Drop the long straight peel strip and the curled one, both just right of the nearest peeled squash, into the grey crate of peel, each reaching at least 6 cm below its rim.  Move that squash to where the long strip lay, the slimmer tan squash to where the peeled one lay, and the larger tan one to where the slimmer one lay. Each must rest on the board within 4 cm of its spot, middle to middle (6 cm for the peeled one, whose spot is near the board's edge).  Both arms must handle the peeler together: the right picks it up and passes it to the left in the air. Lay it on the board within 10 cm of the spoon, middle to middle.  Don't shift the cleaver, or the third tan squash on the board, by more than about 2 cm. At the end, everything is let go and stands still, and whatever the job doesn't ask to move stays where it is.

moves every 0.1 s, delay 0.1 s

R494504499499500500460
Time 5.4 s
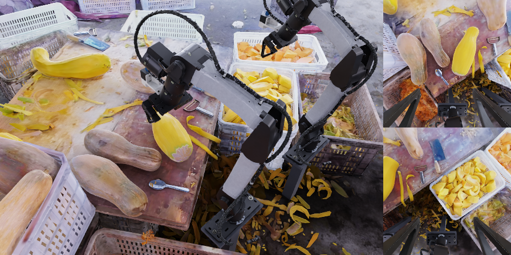C543 R577646513469589533574500567093 L480647424471590533572499569093

R488508497499500499460
R472519493497500499460
R459527492496500498474
R449534492495502498484
R444536494495503498500
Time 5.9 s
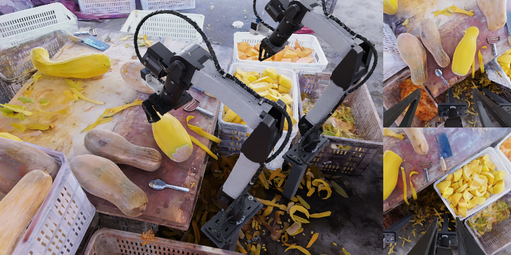C543 R568652509470591527570502571030 L480647424471590533572499569093

R443536495496505499500
R442535495496506500500
R442535494496506500500
R441536494496505500500
R441536493496505499500
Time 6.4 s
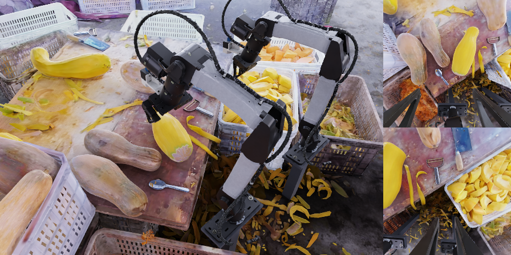C543 R545669503475595518570505571028 L480647424471590533572499569093

R440534493496504500500
R438529493497504501500
R437527493497503502500
R441527492497503502500
R446529490496503501500
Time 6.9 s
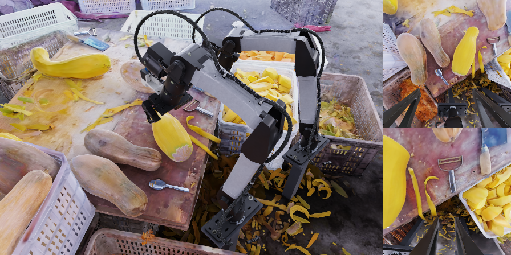C543 R522685499480597511571506570028 L480647424471590533572499569093

R454529489496503501500
R459529488497502501500
R466528487497502502500
R471527487498501502500
R475526487
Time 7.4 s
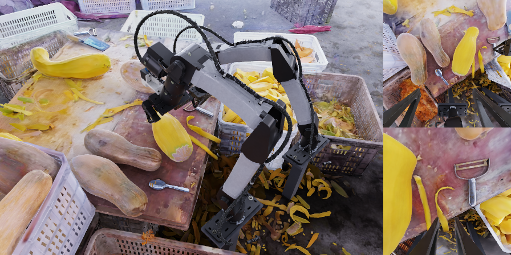C543 R507699494482598508572507569028 L480647424471590533572499569093

R476526488
R480522490
R484519492
R490513495
R494508497
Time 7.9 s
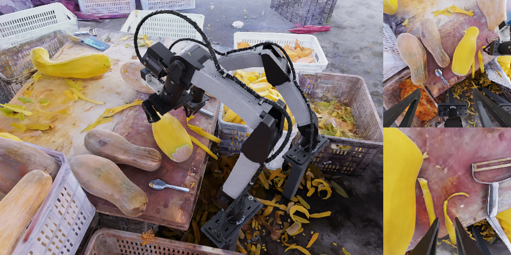C543 R500707490480598508572509569028 L480647424471590533572499569093

R497506498
R498506498
R499506497
R499507497
R499506498
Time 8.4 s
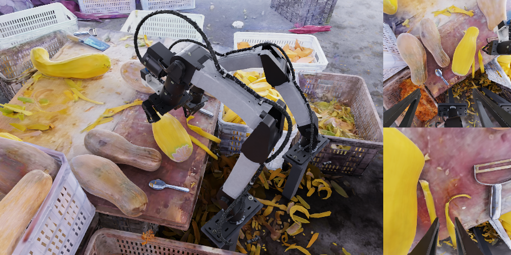C543 R500708490479597508572510569028 L480647424471590533572499569093

R499504498
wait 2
R499498501
R499498501
R499498500
R499498501
R499498501
R499498501
hold
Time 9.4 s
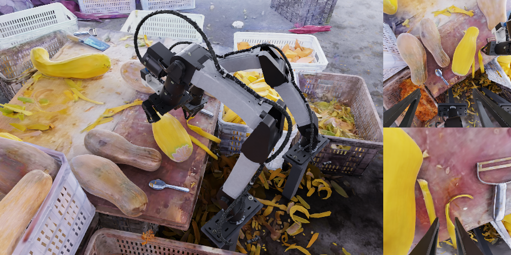C543 R499709490480598507572510568028 L480647424471590533572499569093

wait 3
R500503499
R499507498
R499513498500499500500
R499518497500498500500
R500520497
R503522496499498498500
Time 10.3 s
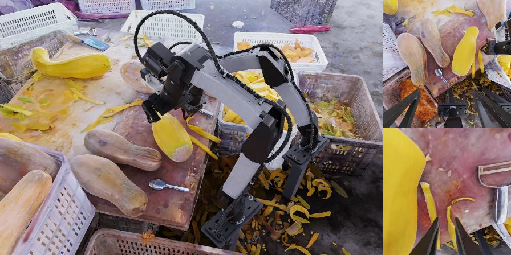C543 R498710490478597508572511569028 L480647424471590533572499569093

R503520496
R504519496
R504518496
R504519496
R504519496
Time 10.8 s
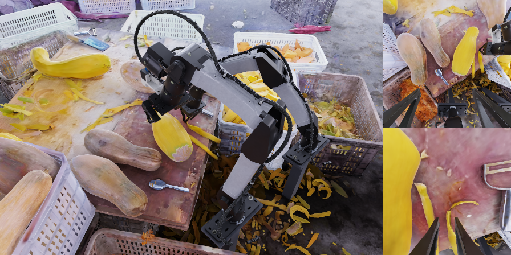C543 R498714490478597508572511569028 L480647424471590533572499569093

R504516496
R504513496
R504511496500498498495
R505510496499498498495
R505510496499498498492
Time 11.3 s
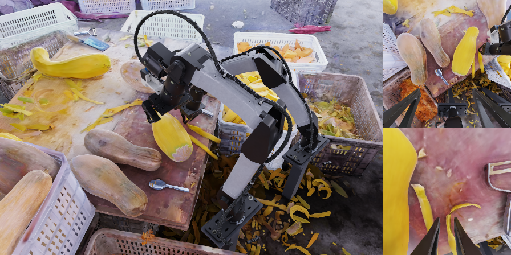C543 R497716490478597508572511569025 L480647424471590533572499569093

R505509497499499498492
R503506498500499499492
R501502499500499499492
R500500499500500500493
R499499500500500500495
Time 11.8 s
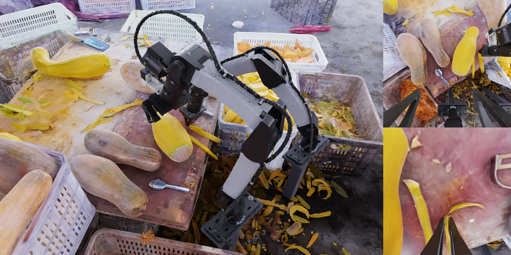C543 R499719489480598507571510570011 L480647424471590533572499569093

R499499500500500500495
R499498500500500500495
R499498500500500500495
R499498500500500500506
hold
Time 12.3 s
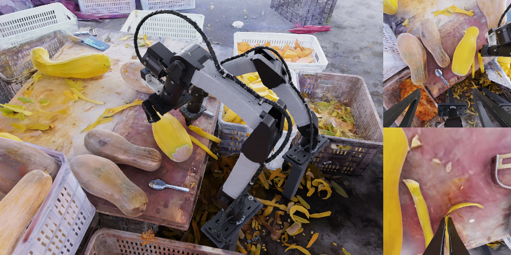C543 R499719489480598507571510570008 L480647424471590533572499569093

hold
hold
hold
hold
hold
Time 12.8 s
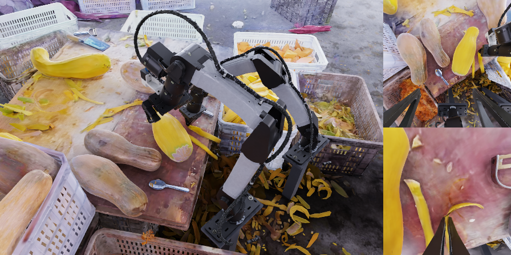C543 R499719489480598507571509570008 L480647424471590533572499569093

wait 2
R500495501
R500491501
R501478502
R503467502
R511453507
R519441511
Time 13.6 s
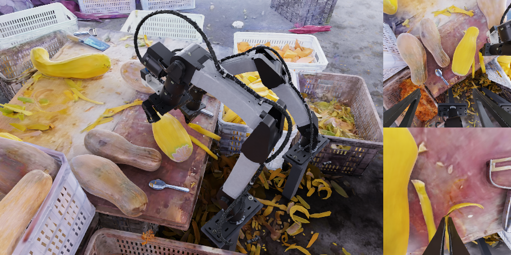C543 R498715489481598507571509570008 L480647424471590533572499569093

R531435516501502501500
R539432524501505503500
R551443531501508502500
R560458533501510500500
R570476533500511498500
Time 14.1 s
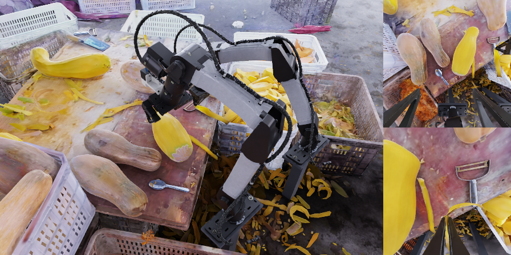C543 R509695497480598508574510566008 L480647424471590533572499569093

R573485533500512497500
R573486534500513498500
R570483535501513500500
R569482535502513501500
R569483533502512500500
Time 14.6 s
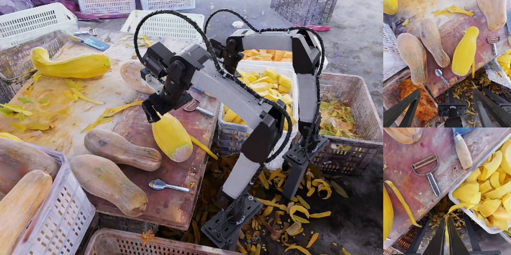C543 R537690512486598511586507551008 L480647424471590533572499569093

R569485532502512500500
R570487531502511499500
R571489528501511499500
R571490526501511499500
R570492522501510499500
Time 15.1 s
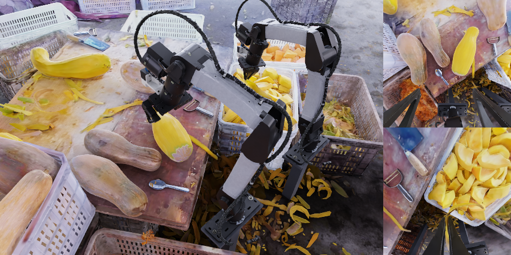C543 R564686528489598515595505532008 L480647424471590533572499569093

R570493520501510499500
R570496516501510499500
R571497515501510499500
R571499512501510499500
R571500510501510499500
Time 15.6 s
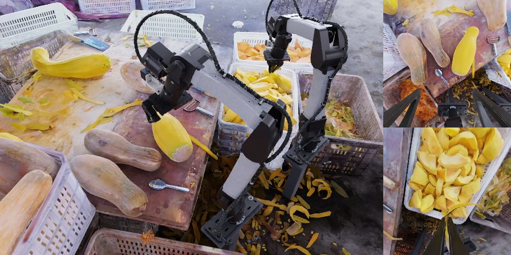C543 R593685539495598516599503513008 L480647424471590533572499569093

R571503509501510499500
R570506509501510499500
R570509511501510499500 L499504506500501500500
R570511514501510499500 L498508512499502499500
R570509517503510499500 L495518528497504499500
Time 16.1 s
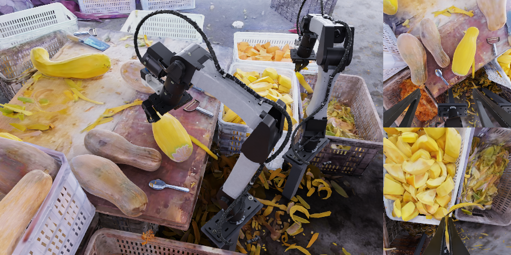C543 R624688543500599516600501493008 L480647424470590533572499569093

R570505519504510499500 L492528542496505498500
R566508518504509498500 L489536552495506497500
R561513517504508498500 L486538556496505498500
R552522513503507499500 L485535555496505499500
R547528512503506499500 L486532554496506499500
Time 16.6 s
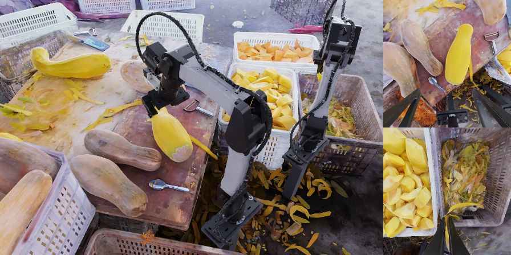C543 R651694549504599516597500477008 L479659442479593530580499560093

R539535511503504499500 L487528550497506499500
R533541512504503499500 L487523548498506500500
R526548511504501499500 L489519543498507500500
R520555507504500499500 L491517540497507500500
R517561504 L492518538496508499500
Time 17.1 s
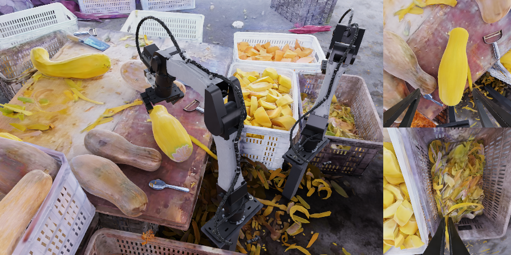C543 R665710552505599516596499472008 L475672462485595526586499552093

R517562505503500500500 L493520536495509499500
R517550507504500499500 L495522534494510498500
R515540506504500499500 L497523532493510497500
R510521504504500499500 L498524531493511497500
R506510502504500499500 L499524529492511496500
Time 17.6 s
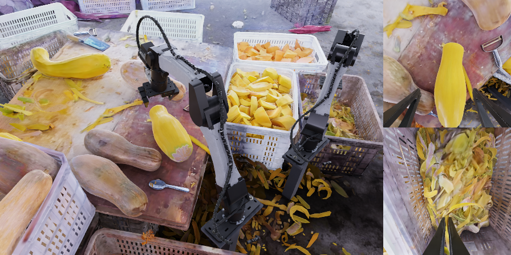C543 R669731553505599515596499472008 L470680479488596524591500542093

R503504499503500500532 L501522521492509496500
R501503497502500501532 L503519514492508496500
R501503496501501501519 L507513502493505496500
R501503495 L508507496494504497500
R501502495 L508505493495503497500
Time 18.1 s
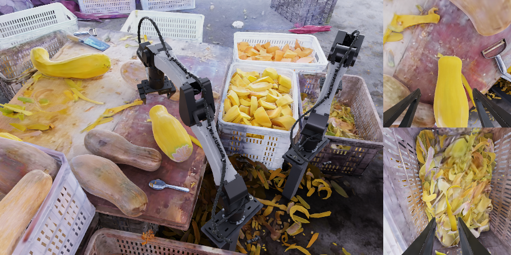C543 R670733555506598518596499473039 L468687488491597521594501534093

R501500497 L506504495496502498500
R500498500 L505503496497502498500
R500497501 L505504497497502498500
R500497501 L504505498498501498500
R500497501 L503505499
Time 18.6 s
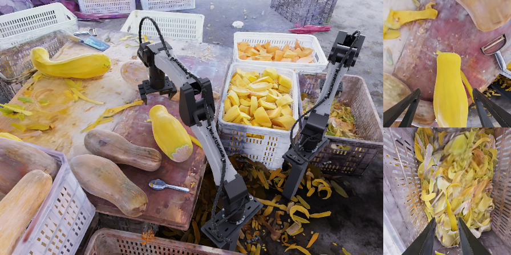C543 R671734553505598518596500472039 L469686487493598519594501533093

R500497501 L502504499
R500497501 L501504499
R500497501 L501504499
R500497501 L501504499
R500497501 L501503500
R500497501
R500497501
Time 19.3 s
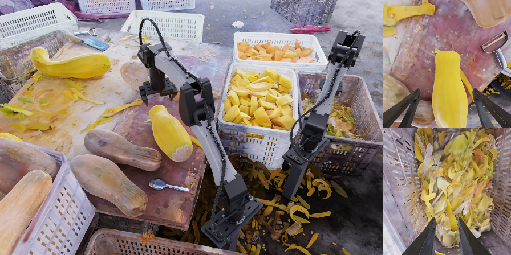C543 R670734553505598518596500472039 L470688487494598517595500533093

R500497501
R500497501
R500498500
hold
hold
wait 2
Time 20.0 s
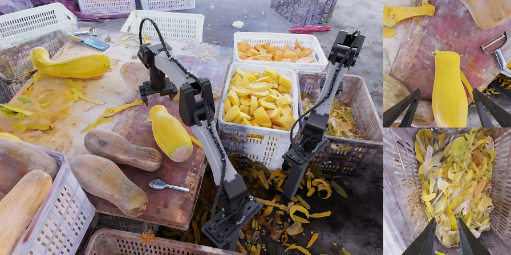C543 R671733554506598518596500472039 L470688487494598518595500532093

hold
L501505498498501500500
L502511498496501499500
L503525497493501498500
L504536496490502497500
L503541496489502497500
L501538497490501498500
L499530497491501500500
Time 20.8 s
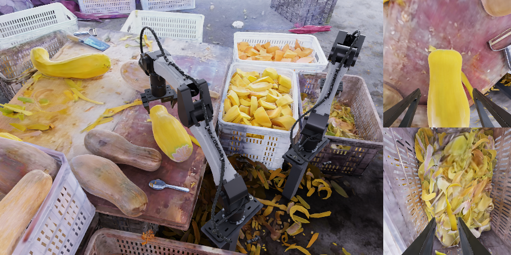C543 R670733553505598518596500472039 L472699487499600509595498532093

L498521497493501501500
L497514499495501501500
L497509500497501502500
L497506499497501502500
L498505498497500501500
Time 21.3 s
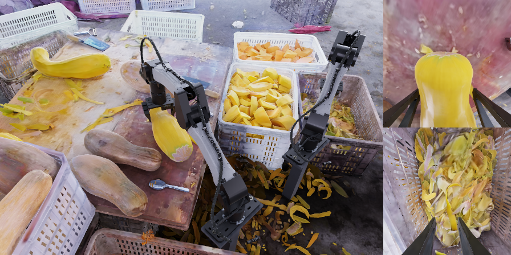C543 R670733553505598518596500472039 L471709487501600503595498531093

L499505498497500501500
L499505498497501501500
L500504497496501501500
L499505498496501501500
L499504497497500501500
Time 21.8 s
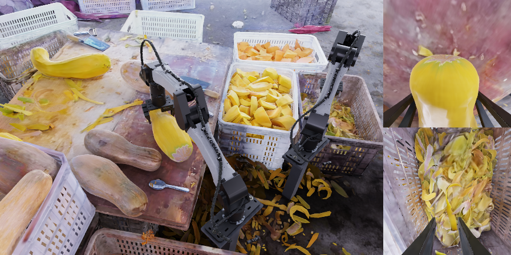C543 R670733553505598518596500472039 L471712488502600501595498531093

L501501495497500501500
L501498494497500501500
L500495496
L499494497
L499494497
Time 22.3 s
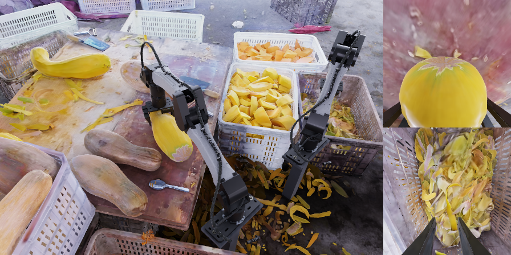C543 R670733553505598518596500472039 L471714487502600499595498531093

L500494498
L500494498
L500494499
L499495500
L499496500
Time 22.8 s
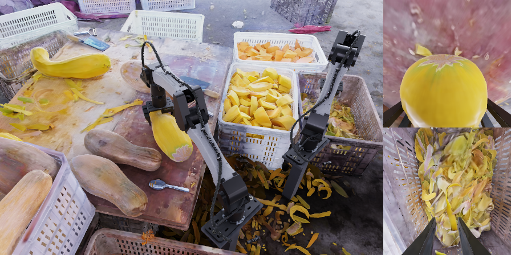C543 R670733553505598518596500472039 L471713486501600498595500531093

L499498500
hold
hold
R499492500500498500495 L500501499500500499460
R497484500500497500495 L500501500500500499460
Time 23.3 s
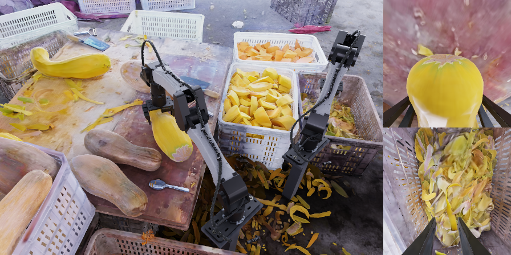C543 R670733553505598518596500472039 L471712487501600498595500531093

R491464498500494500500 L501501499500500500460
R487444498500491500500 L501501500500500500460
R482431498500488500500 L501501500500500500460
R477426499500486500500
R467435495499485501500 L501496498
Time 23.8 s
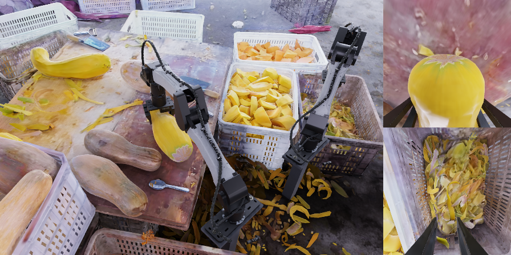C543 R668717553506598519597499477035 L471712487500600498595501531083

R459446489498485502500 L501491496
R448460485497485503500 L502477492501500501490
R443469484497486503500 L504464488
R434480482497486503500 L508451483503500501490
R428490479496487503500 L511438478504500501490
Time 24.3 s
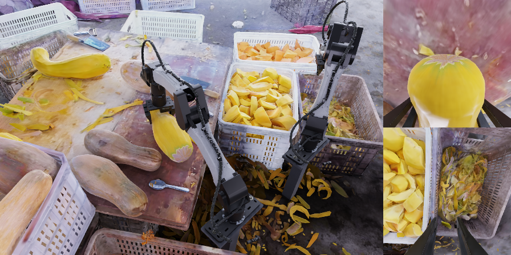C543 R652697551504597522600497495035 L471712486500600499595501531083

R426495479496488503500 L514427474507500502490
R428496480497489502500 L515422472508500502490
R431495481498491501500 L514426474509499502490
R432494482499492501500 L513431476509499502490
R433495482498492500500 L510443481507499501490
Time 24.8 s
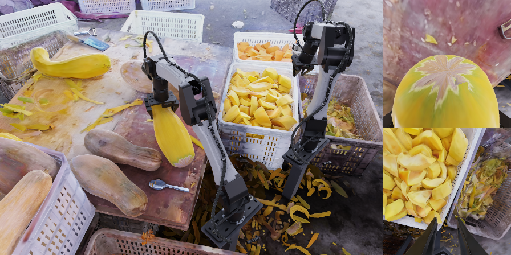C543 R621693544497598520599500516035 L474699481497600504596502530083

R434495482498493500500 L509452486506499500490
R435497480498493499500 L508458489505499500490
R437498479498494499500 L507460490505500500490
R438499478498494499500 L507460490505500500490
R438499478498494499500 L507460490505500500490
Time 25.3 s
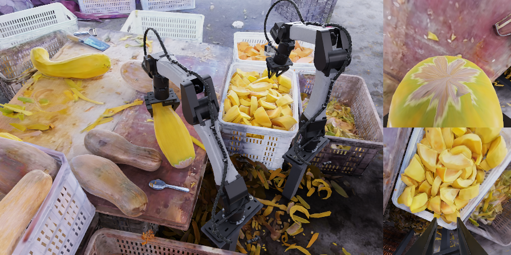C543 R591691537493598519595501532035 L474696479497600505595502530083

R438499479499494498500 L507460490505499501490
R437499481500494498500 L507462492505499501490
R436502483500494498500 L504470494504497501490
R437506483499494498500 L500480498505495501490
R437508481499494498500 L495488492502489501490
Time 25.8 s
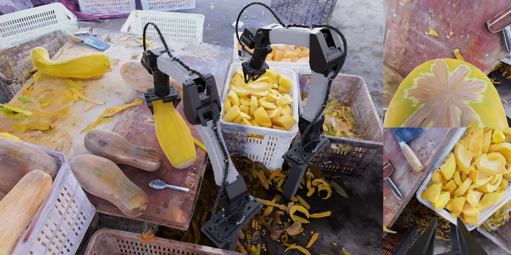C543 R563690526489598518588501547035 L476689477499600507595499531083

R436508481499494498500 L492490482499483501490
R435507481500493498500 L489491474497477501490
R435508481500493497500 L490492470496474500490
R436509480500493497500 L492494468495472499490
R436510479500493497500 L494495466494472498490
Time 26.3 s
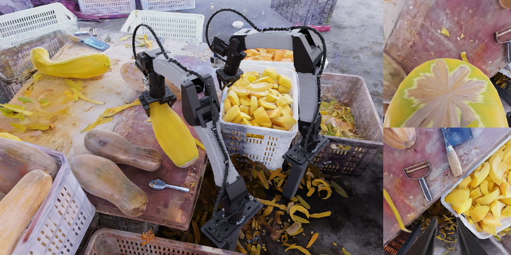C543 R535692516486598516581502559035 L470689473496600508587499549083

R437511478500492496500 L495495465494472497490
R437512478500492496500 L496494465494472497490
R438513478500491495500 L498493468494477497490
R440514477500491495500 L502492473495481497490
R447517476500492495500 L507491479496488497490
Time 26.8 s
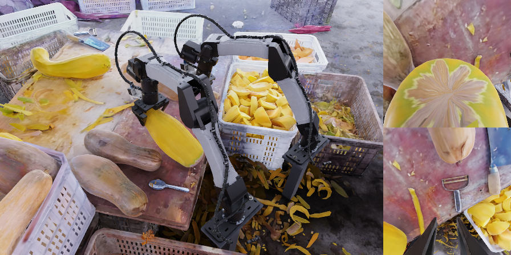C543 R505693507482597514571503570035 L465690464495600503567501574083

R455521475500493495500 L511491484496493497490
R468526476501494496500 L513491488497496496490
R476531477501495496500 L514491489497498496490
R488536478500497494500 L514491489497499496490
R489537481501499495500 L514491489498499496490
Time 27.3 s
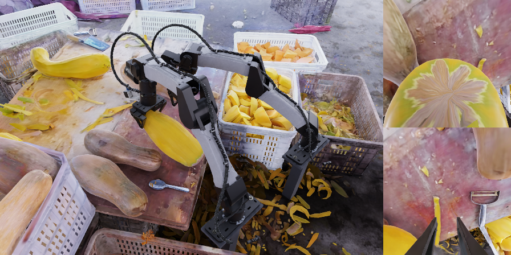C543 R486697496478597513563504577035 L463690462494600502561502579083

R494541482500500493500 L514491489498500496490
R496543483500501492500 L513492490497500496490
R498543486500501493500 L512496491497501496490
R499538489501501495500 L509501494497501496490
R499526495502501497500 L505503496498501497490
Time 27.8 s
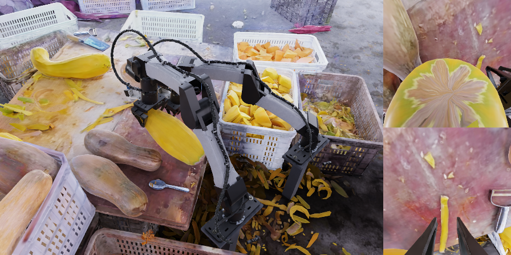C543 R484707489483598511562502578035 L465687460495600502560502580083

R497513500 L504504498498501497490
R494501503503501502500 L504504498
R496501503 L503504498
R498502502 L503504497
R499502502 L503503497
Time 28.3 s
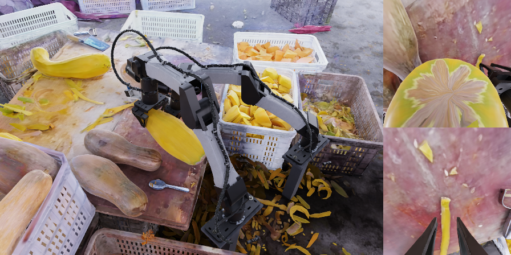C543 R484713487486598511563501578035 L466687460496600501560501580083

R499502501 L503503497
R500502500 L503503497
R500502499 L503503497
R500503499 L503503497
R500503500 L502503497
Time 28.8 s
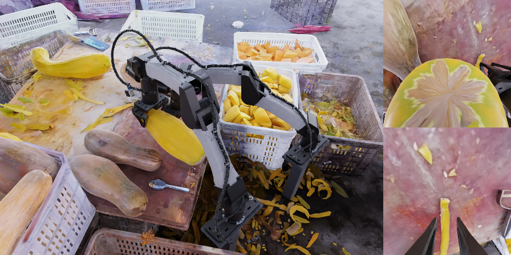C543 R484713488486598513563499578035 L466687460496600501560501580083

R500502500 L502503497
R501503500 L503503497
R500502500 L503503497
R500502500 L503503497
R500502500 L502503497
R501502500 L502503497
R501503500 L503503496
R501503500 L504504496498500498490
R501503500 L504503495498500498490
R501502500 L504503495
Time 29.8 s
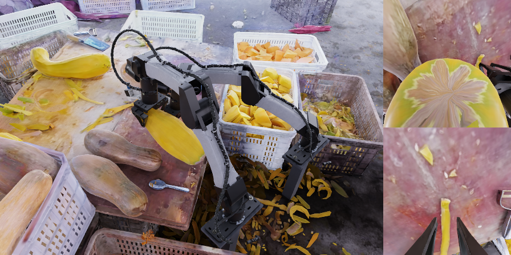C543 R484713488485598513563499578035 L465687460496600502561501579083

L504503495
L504503495
L504503495
L504502496
L503501497
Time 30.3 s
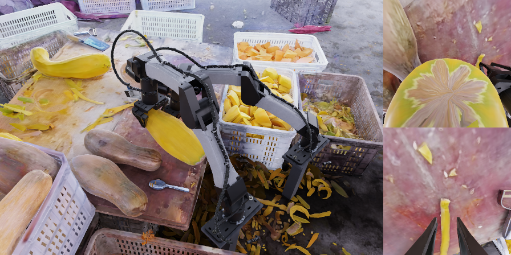C543 R484713488486598513563499578035 L466688460497600501561501579083

L502499497
L502499497
R499503499 L502499498
R499507498500499500500 L502499498
R499512497 L502499498
R499516497 L502499498
R499515496 L502499498
R497511497 L502499498
